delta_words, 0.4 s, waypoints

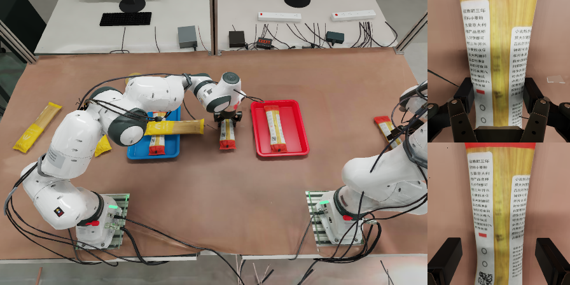R 899 1027 525, 0 100 0, 99 0 15, 82. L 49 1051 621, -1 100 0, 100 1 1, 63. Camera 1073, -2 90 44, 100 2 0

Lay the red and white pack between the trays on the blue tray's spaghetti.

R right 0 tipaway 0 open 1 L left 73 up 96 near 5 tipaway 0 close 40
